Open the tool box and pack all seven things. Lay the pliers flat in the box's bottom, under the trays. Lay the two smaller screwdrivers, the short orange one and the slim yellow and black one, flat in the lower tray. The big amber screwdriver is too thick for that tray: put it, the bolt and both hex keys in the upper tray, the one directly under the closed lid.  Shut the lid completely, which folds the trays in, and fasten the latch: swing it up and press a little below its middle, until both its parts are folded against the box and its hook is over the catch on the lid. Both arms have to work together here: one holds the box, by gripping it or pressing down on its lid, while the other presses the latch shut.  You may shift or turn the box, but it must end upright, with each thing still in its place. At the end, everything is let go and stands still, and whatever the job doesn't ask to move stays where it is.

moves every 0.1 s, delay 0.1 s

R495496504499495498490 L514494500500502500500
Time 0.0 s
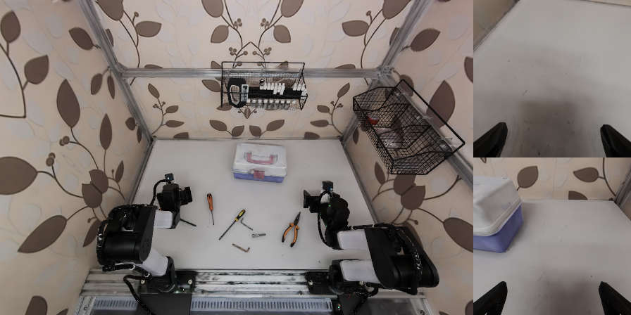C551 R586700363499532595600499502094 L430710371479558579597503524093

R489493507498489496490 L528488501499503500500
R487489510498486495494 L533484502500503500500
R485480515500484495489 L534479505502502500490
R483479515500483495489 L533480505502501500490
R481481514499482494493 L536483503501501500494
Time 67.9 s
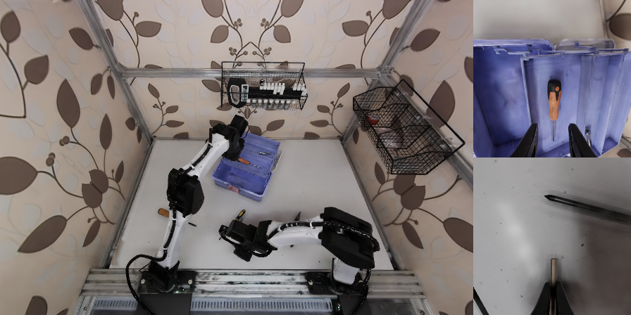C551 R501722310467593514543502590006 L498683400507592539545463581030

R509509501500501496500 L464489473493506508500
R509509501500501496500 L465487472494506507500
R509509501500501496500 L464487471495507507500
R509509500500501497500 L457491465494507509500
R509509500500500497500 L464489473496506507500
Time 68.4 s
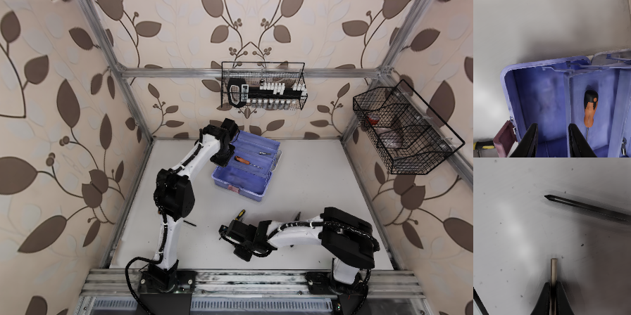C551 R501722310467593514543502590006 L485684390500596529553476582030

R509502499500500497500 L464488474497506506500
R509495500500500497500 L464490473497507507500
R509488499500500497500 L459493467496507508500
R509487500500501497500 L466491476498506506500
R508481499500501497500 L466491476498506506500
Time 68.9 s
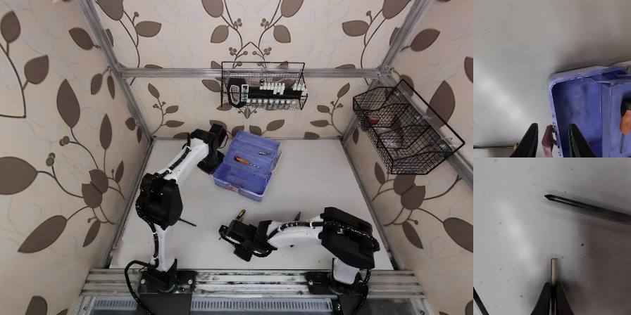C551 R501722309467593514543501590006 L472684380493597522559486579030

R506474501 L465493475498507506500
R503468501 L460496469496507507500
R499467503 L467494476497506506500
R494462505502500504500 L468493477498506506500
R492460505503500506500 L470496476497507506500
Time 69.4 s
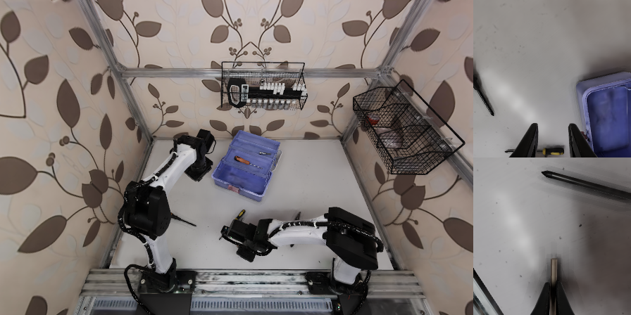C551 R505720308475596512543501590006 L460684372488597519564492576030

R491459506503500506500 L469498473496506506500
R491461505503500506500 L471496478497505506500
R491465506503500506500 L477495483498505505500
R492470505503500506500 L481496484498504504500
R492473505503501506500 L483497485498504503500
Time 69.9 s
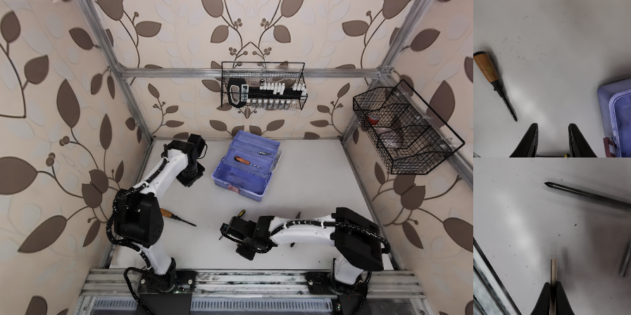C551 R505715308475596511543501590006 L452685366484597517568499573030

R491473506503501507500 L484497486498503503500
R490473506503500507500 L485496487499503503500
R489473506504500508500 L486495488499503503500
R488473506504500508500 L486496487499502503500
R488473507504500508500 L486495488499502503500
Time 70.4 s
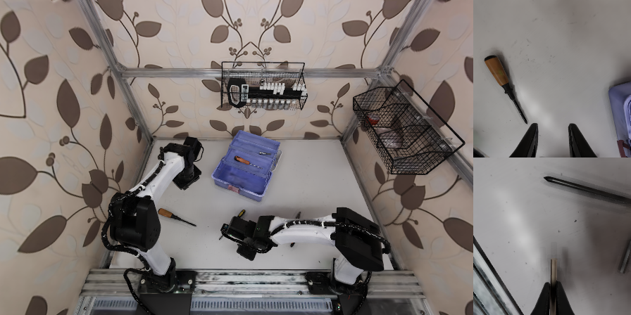C551 R506715308476597511543500590006 L448685363482597516570502571030

R488473507504500508500 L488496489
R488473507504500508500 L490496491
R488473507504501508500 L492496492
R488473507504501508500 L493496492
R489476506503500507500 L493495493
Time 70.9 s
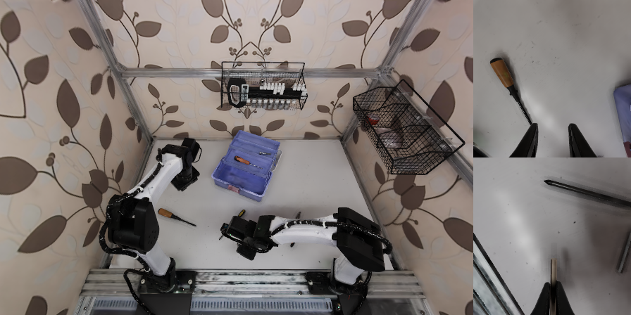C551 R505713308475596512543500590006 L446685362481597516571503570030

R493482505502500505500 L493495493
R494485504502500504500 L493495493
R494485503502500504500 L493495493
R493485503502500504500 L493495493
R494485504502500504500 L493495493
R493485504502500505500 L493495493
R493485504502500505500 L494496493
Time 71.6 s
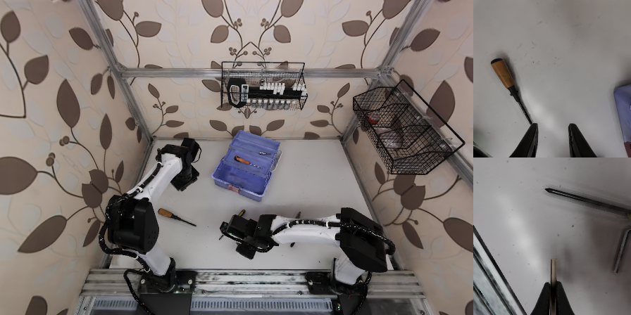C551 R505712308474596512543500590006 L446685361481597516571502570030

R493485504502500505500 L496498494
R493485504502500505500 L498501495
R493485504502500505500 L499502496
R493486503502500504500 L499502496
R494489502502500503500 L499501496
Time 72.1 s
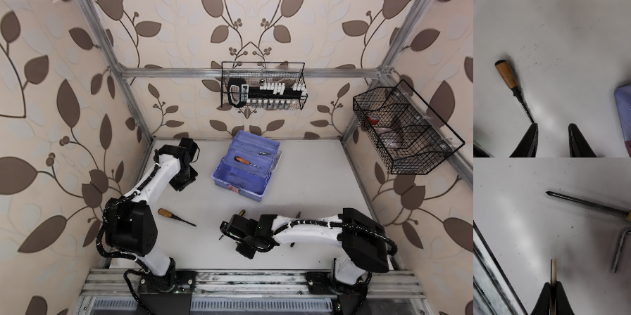C551 R504709309471595513543501590006 L445684361480597517571502570030

R497495501 L499501496
L499501496
L499501497
L499501497
L499501497
L499501498
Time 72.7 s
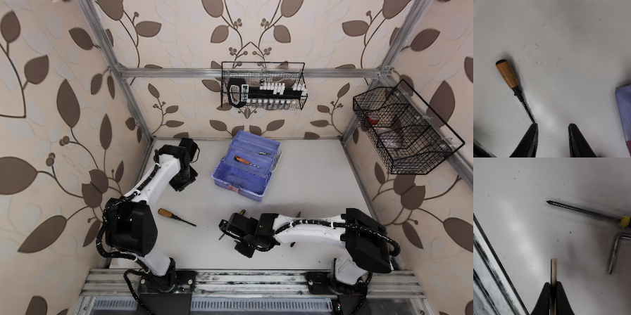C551 R503708309470594514543500590006 L445684360480597516571503570030

L500501498
L500501498
L500501498
L500501498
L500501498
L500501498
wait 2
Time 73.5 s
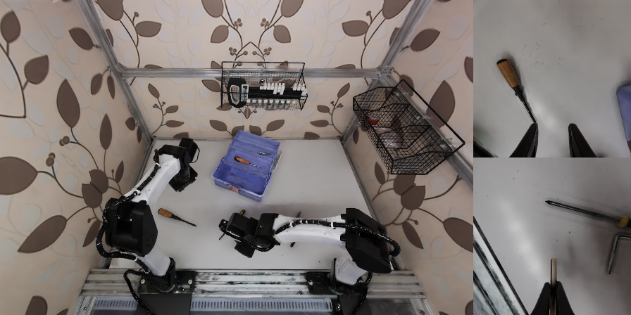C551 R503708309470594514544500590006 L445684360480597516571503570030

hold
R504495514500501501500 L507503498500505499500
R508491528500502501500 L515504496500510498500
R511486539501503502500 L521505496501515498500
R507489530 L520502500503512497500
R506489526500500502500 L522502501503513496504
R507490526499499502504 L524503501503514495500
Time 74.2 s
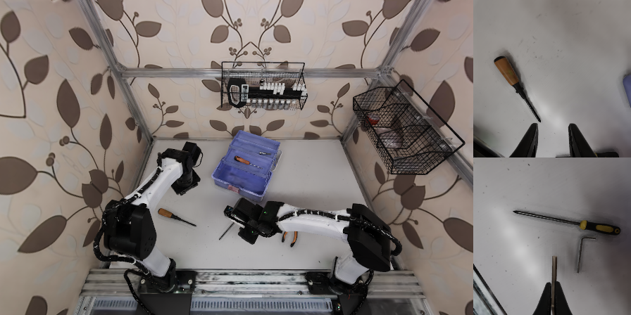C551 R506705321470594519549498587002 L447686357481597516578505562031

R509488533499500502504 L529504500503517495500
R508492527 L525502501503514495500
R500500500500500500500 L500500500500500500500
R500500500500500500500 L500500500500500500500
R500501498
